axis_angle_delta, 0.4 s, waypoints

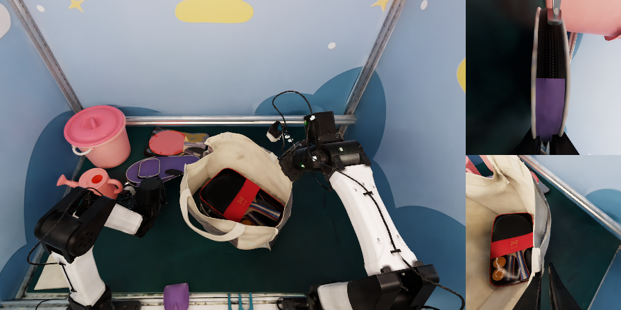R 334 -204 292, 53 37 -77, 67 -74 11, 12. L 429 218 68, 92 12 -37, 36 9 93, 10. Camera -120 -51 879, 63 -2 -77, -2 -100 1

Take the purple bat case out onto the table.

right position: 0.8 0.5 0.1; rotation: 0.79 -0.16 -0.59 2.5; gripper: 0.7
left position: -0.2 -0.1 -0.7; rotation: -0.11 0.99 -0.06 3.8; gripper: 5.5
